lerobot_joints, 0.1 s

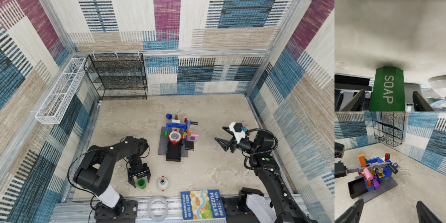R joints -11 50 27 2 -57 -19, 280 -214 223, 66 73 -21, 74 -67 -1, 73. L joints -25 94 47 -68 20 -38, 112 190 39, -51 -14 -85, 30 -95 -3, 65. Camera -112 48 915, 62 0 -79, -3 -100 -2
{"right_j1.pos": -11.0, "right_j2.pos": 50.0, "right_j3.pos": 27.0, "right_j4.pos": 1.9, "right_j5.pos": -57.2, "right_j6.pos": -18.7, "right_grip.pos": 80, "left_j1.pos": -24.9, "left_j2.pos": 93.7, "left_j3.pos": 46.6, "left_j4.pos": -67.6, "left_j5.pos": 20.1, "left_j6.pos": -38.5, "left_grip.pos": 71}

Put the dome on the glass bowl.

{"right_j1.pos": -11.0, "right_j2.pos": 50.0, "right_j3.pos": 27.0, "right_j4.pos": 1.9, "right_j5.pos": -57.2, "right_j6.pos": -18.7, "right_grip.pos": 80, "left_j1.pos": -24.2, "left_j2.pos": 93.6, "left_j3.pos": 48.4, "left_j4.pos": -69.8, "left_j5.pos": 19.8, "left_j6.pos": -37.8, "left_grip.pos": 72}
